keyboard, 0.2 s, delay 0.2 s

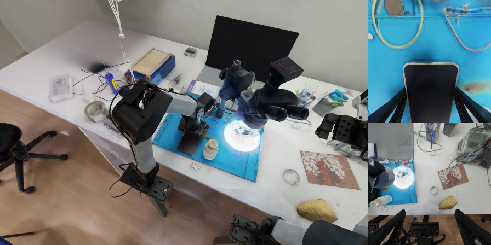R 432 405 240, 19 89 41, 90 1 -44, 95. L 55 694 437, 7 98 18, 93 0 -37, 85. Camera 719, 1 81 58, 100 -1 0

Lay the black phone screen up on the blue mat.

L> z10
